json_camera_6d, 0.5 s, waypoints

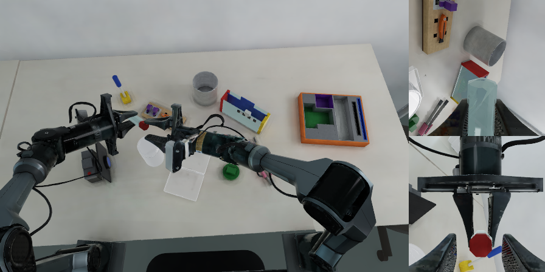R -139 -16 695, -94 -21 26, 8 -89 -46, 41. L -199 -49 743, 62 -32 72, 8 -88 -46, 22. Camera 860, -1 -39 -92
{"right": {"position": [-0.139, -0.016, 0.695], "rotation": [-0.326, 0.412, -0.851, 0.075, -0.886, -0.458], "gripper": 0.041}, "left": {"position": [-0.199, -0.049, 0.743], "rotation": [-0.781, -0.342, 0.523, 0.076, -0.883, -0.463], "gripper": 0.022}}

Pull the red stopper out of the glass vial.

{"right": {"position": [-0.152, -0.023, 0.706], "rotation": [-0.324, 0.411, -0.852, 0.079, -0.886, -0.457], "gripper": 0.042}, "left": {"position": [-0.199, -0.049, 0.742], "rotation": [-0.781, -0.342, 0.523, 0.076, -0.883, -0.463], "gripper": 0.000}}
